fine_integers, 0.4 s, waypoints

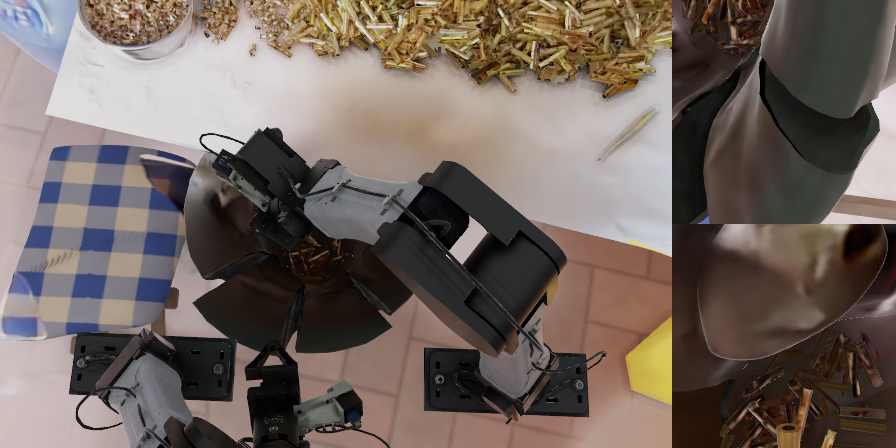R 228 84 -35, 17 29 -94, 88 -47 2, 7. L 0 76 -71, 70 10 -71, -70 -7 -71, 91. Camera -1 -9 854, 23 1 -97, 4 -100 0
22800,8410,-3523,-25291,-15186,-4498,663,-31,7560,-7061,-18396,16365,-6534,9079

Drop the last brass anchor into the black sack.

22225,8654,-3468,-25566,-14082,-4984,0,39,7542,-7034,-18427,16361,-6541,9214
